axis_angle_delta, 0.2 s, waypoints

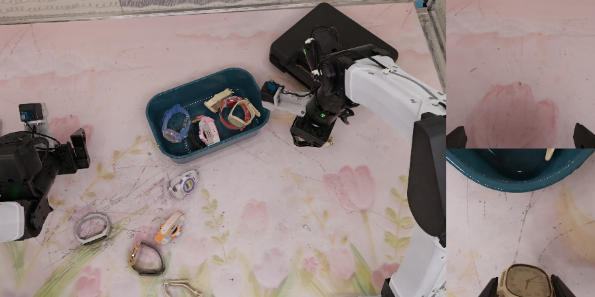R 358 -196 61, 6 19 -98, 87 -49 -4, 42. L 380 304 61, 86 2 -52, 3 -100 1, 89. Camera -20 -24 813, 42 -1 -91, -6 -100 -2

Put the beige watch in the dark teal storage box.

right position: 1.3 1.5 3.7; rotation: 0.33 -0.93 -0.15 3.6; gripper: 3.8
